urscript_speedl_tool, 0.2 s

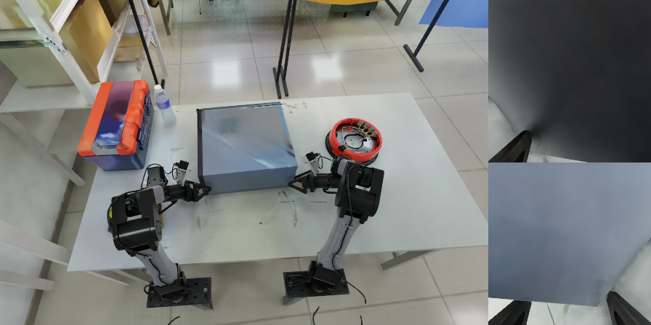R 191 903 489, -89 41 22, 45 62 64, 75. L -168 888 454, 82 42 39, 57 -65 -51, 76. Camera 956, -1 84 54, 100 1 0

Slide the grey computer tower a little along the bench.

speedl(in_tool([0.001, -0.018, 0.018, 0.02, -0.01, 0.00]), a=5) # right
rq_move(47) # right
speedl(in_tool([0.000, 0.017, 0.012, -0.05, -0.01, -0.01]), a=5) # left
rq_move(46) # left
